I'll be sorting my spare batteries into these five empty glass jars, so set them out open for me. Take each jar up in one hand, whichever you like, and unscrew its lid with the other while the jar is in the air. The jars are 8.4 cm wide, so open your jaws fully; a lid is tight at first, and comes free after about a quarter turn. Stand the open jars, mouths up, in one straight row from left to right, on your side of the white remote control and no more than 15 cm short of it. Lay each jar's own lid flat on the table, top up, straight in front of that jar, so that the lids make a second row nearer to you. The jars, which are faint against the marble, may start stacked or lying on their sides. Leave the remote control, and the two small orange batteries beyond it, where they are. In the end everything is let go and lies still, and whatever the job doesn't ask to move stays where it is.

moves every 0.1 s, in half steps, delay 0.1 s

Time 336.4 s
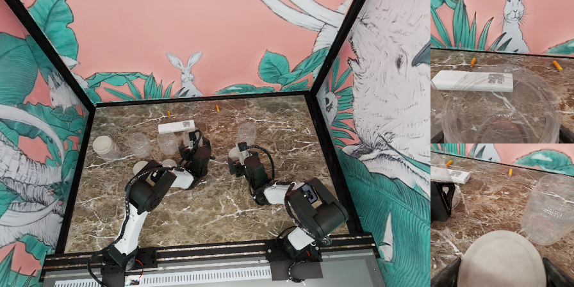C561 R520729369468545583593499536082 L471735392477524594597498524089

L488498409489492515500
L488470405491494513500
L482446411493494510500
L465420431489498507500
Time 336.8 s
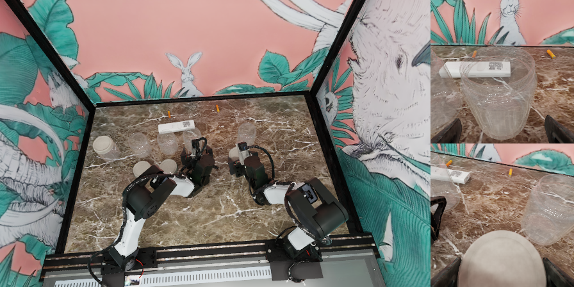C561 R520729369468545583593499536082 L474733381478527594598502522089

L449404448484502505500
R474490506502500502490 L421408453477508508500
R447480512506500504490 L401426449471514512500
R404494503502500500490 L368470437465516518500
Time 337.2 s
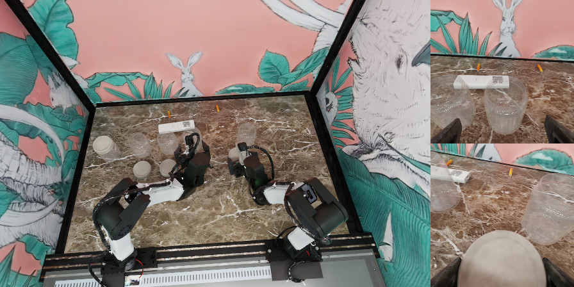C561 R519729368468545583593499537082 L470713374484528595598497518089

R376506498498502498490 L356504430461520519500
R360516493496506496490 L353524422461522519500
R362522491496510496490 L357530420461524515500
R374522495496514496490 L369528423463528514500
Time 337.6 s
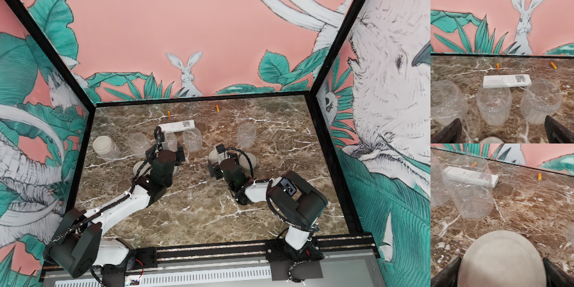C561 R496731367463545581591499542082 L447704366489537592599498512089

R384522496498514496490 L381530424463530510500
R412522502500514500490 L406536432465528510500
R433524508504514502490 L432544437467528508500
R471536508502512500490 L465548452471526508500
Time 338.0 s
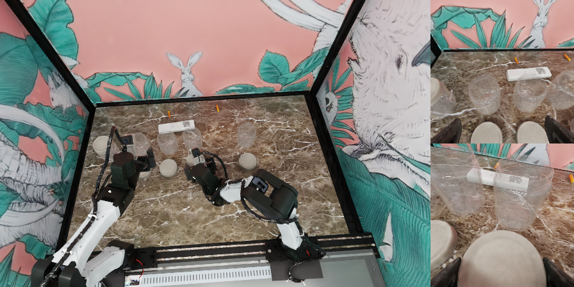C561 R474734365463544582591499541082 L424699359494544589600499507089

R491542509502510500490 L483544461476522506500
R503538508502508500490 L484544475488512505500
R504532506504506502490 L473542486500502506500
R504522506504506502490 L440566492510488507500
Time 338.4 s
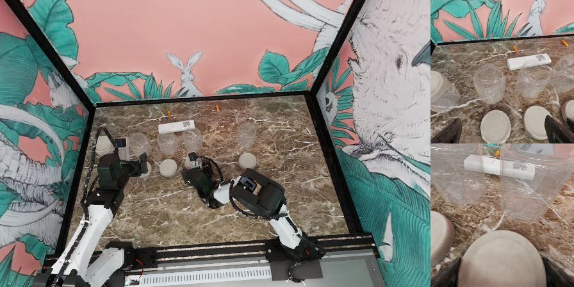C561 R472743365466546582592498539082 L420702355501551586600499499089

R506516504502506502490 L414584496516478507500
R506508504 L396584501522470507500
R506508502 L395570507528470508500
R508510501500504496514 L403546509533472510500
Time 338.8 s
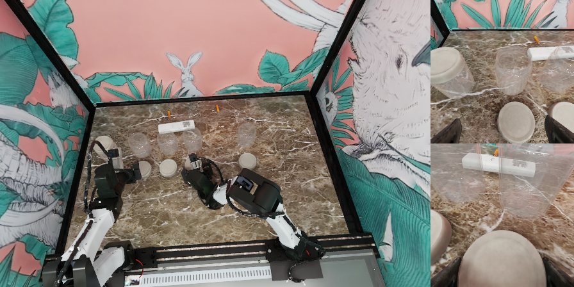C561 R472745365466544583593499538082 L407718353490550586599499512089

R510512497498502496509 L407528512537472513500
R510512497498502494508 L415514514537474515500
R510512497 L419508517537476515500
R512496495498502494500 L432486531537480515500
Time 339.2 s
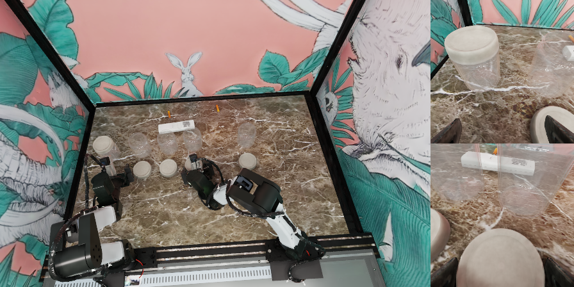C561 R472745365467544583593499538089 L392731355476543587596499527089

R515482491499502492500 L443468544537486515500
R517458487498504494500 L461458541531490512500
R517430485498504494500 L468458534525492512500
R515406481 L481470515516494507500
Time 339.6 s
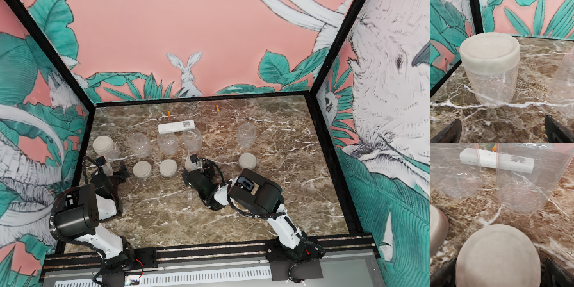C561 R473744364467546583593498538090 L386732361470532590595499531089

R517398479 L486486501508494505500
R524398472498504494500 L488494495504494504500
R529400464497504492500 L488496493502494502500
R531406460497504492500 L488500493502494502500
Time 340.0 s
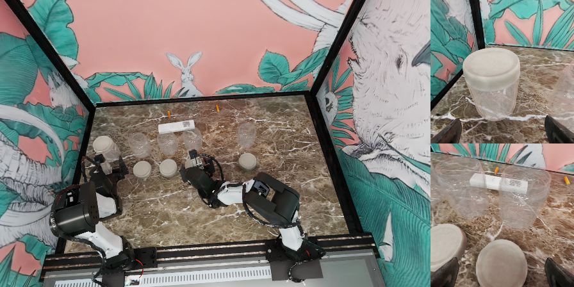C561 R474727361466544583593500538090 L385729363470527592595500532089

R531410458499504492500 L488500493500494502500
R524440470499504492500 L490500493500494502500
R519466479498504494500 L490502493500494502500
R515486491498504494500 L490502493500494502500
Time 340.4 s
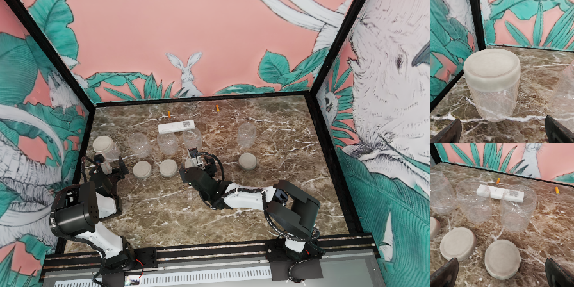C561 R475715355466543583592500538090 L385729363470526592595500532089

R512490497498504494500 L490502493500494502500
R510486499 L490502493500494502500
R510484499 L490502493500494502500
R508482499 L490502493500494502500
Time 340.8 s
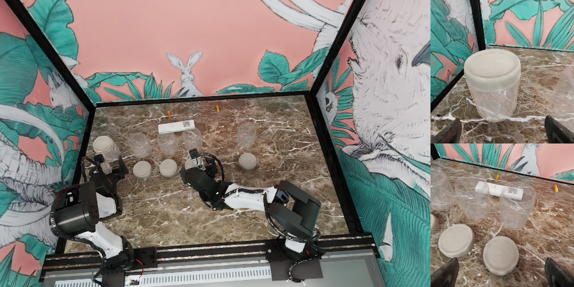C561 R476716354467545583592498538090 L384729363469526592595500532089

R508480501 L492502493
R508480501 L494502494
R508480501 L496504494
R508480501 L498504494
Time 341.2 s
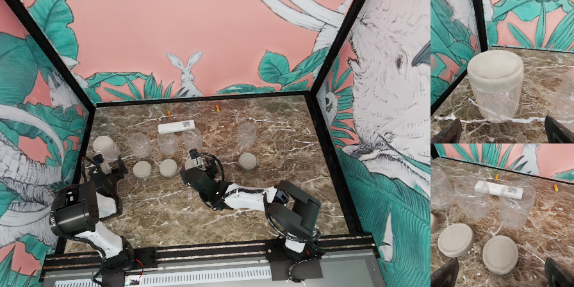C561 R476716354467545583592498538090 L384728363468525591594500534089

R506480500 L498504494
R506480500 L498506494
R506480500 L498506494
R504478500 L498506494
R502476500 L498506494
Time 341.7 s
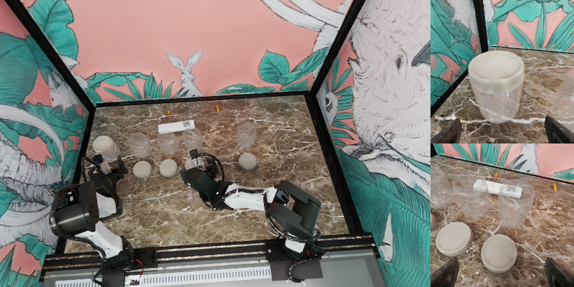C561 R477716354468546583593497538090 L383728362467525591594500534089

R502476500 L498506494
R502476500 L500506494
R502476500 L500506494
R502476502 L500506494
R502478502 L502506494
R502486502 L502506496
R502496500 L502506496
